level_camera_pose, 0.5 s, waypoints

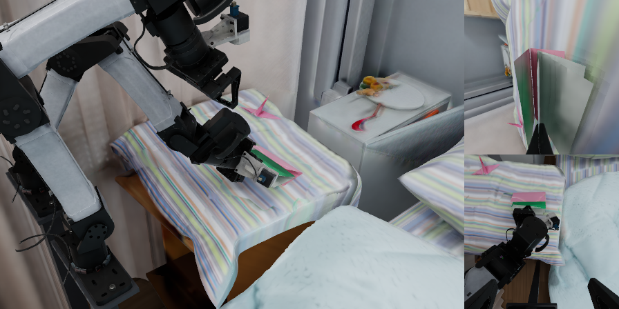R -30 406 719, 35 89 30, 63 1 -77, 95. L 63 678 866, 65 55 52, -43 83 -34, 0. Camera 716, 0 61 80, 100 0 0
R492602430535589530563501423095 L516669467565555552457583466000

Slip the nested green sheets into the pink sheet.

L516668469566554553459584465000
